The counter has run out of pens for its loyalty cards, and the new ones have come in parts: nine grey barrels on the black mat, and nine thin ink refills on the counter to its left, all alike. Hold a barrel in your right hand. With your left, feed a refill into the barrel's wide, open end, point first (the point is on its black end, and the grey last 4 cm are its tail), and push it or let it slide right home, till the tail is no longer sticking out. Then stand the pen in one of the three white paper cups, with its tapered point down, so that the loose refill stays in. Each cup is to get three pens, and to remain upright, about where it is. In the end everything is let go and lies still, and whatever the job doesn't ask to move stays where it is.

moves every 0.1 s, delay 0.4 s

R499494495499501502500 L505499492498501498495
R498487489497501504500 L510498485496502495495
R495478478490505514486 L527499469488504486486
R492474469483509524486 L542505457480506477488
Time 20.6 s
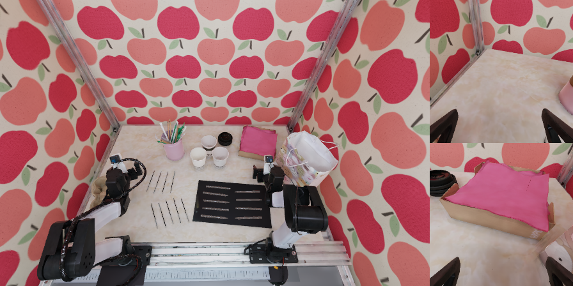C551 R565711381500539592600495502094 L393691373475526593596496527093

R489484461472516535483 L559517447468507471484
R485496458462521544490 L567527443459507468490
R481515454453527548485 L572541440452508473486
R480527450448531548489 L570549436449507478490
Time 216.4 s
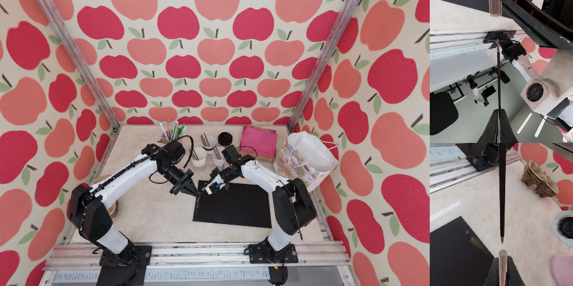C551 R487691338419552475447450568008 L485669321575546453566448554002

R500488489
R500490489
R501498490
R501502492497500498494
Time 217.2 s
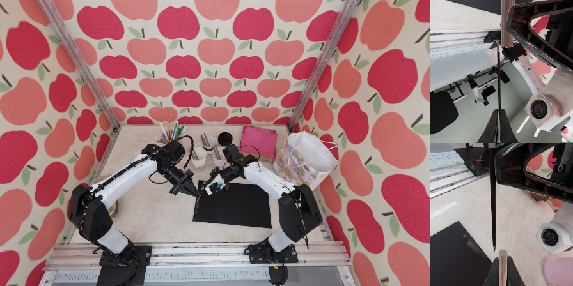C551 R486685336417551476448446566008 L485669321575546453566448555002

R502506495497500498494
R502506495497500498494
R501505496498500498494
R501505496
R501505497
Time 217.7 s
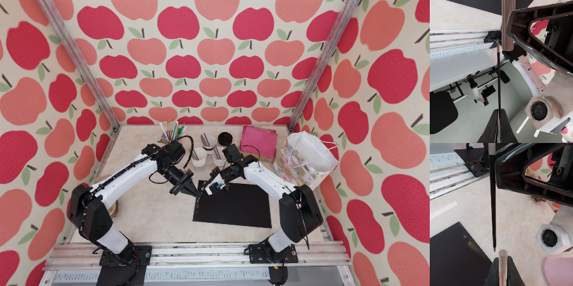C551 R487685336417551476448447567008 L485669321575546453566448555002

R502505498
R502505499
R502504499
R501503500
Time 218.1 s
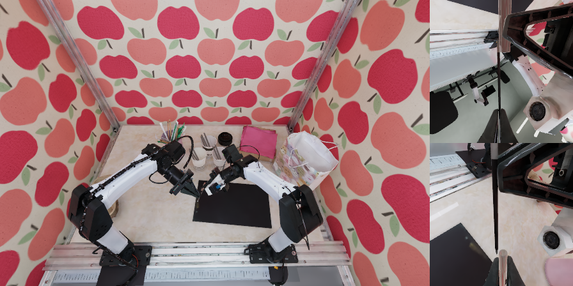C551 R486685335418551475447448567008 L485669321575546453566448555002

R501503500
R501503500
R501503500
R501503500
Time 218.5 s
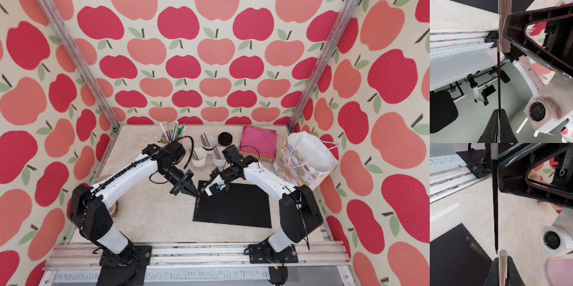C551 R487686335418551475447448567008 L485670321575546453566449555002

R501503500
R501502500
R501502500
R501502500
R501502500
R501502500
R501502500
hold
R501506503
R501509506
R501512508
R501514509
R501511508
R499503507
R497497507502500503494
R497496507502500503494
R497496507502500503494
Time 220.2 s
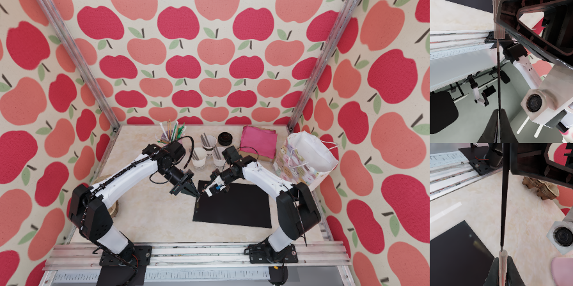C551 R487689335419553474446451568008 L485670321575547453566449554002

R497496507502500503494
R496496507502500503494
R496495506502500503494
R496494505502500503494
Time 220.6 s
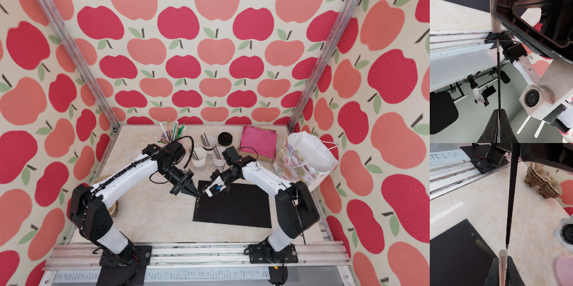C551 R488690335420554474445451568008 L485670321575547453566448554002

R497493504501500503494
R497494503
R498495501
R498496500
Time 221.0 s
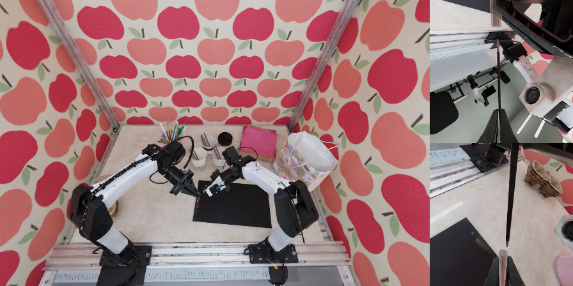C551 R488691336420554474445451568008 L485670321575547453566448554002

R499497499
R499498499
hold
hold
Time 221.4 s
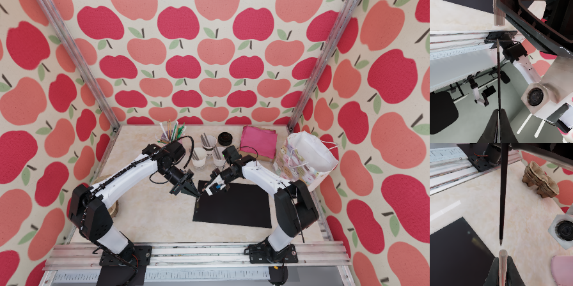C551 R487690337419553475446449567008 L485670321575547453566448554002

hold
R501502498
R502503496
R502501495
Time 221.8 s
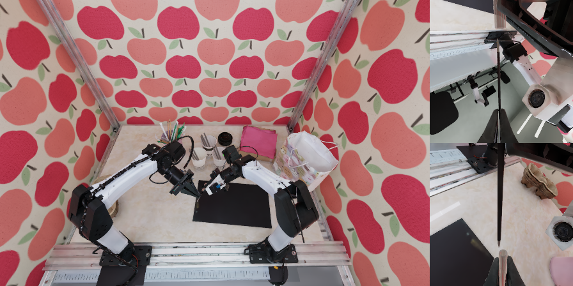C551 R487690337418552474447449568008 L485670321575547453566448554002

R502499493
R502497491
R502495489
R502494488
R502494489
R502497489
R502500490
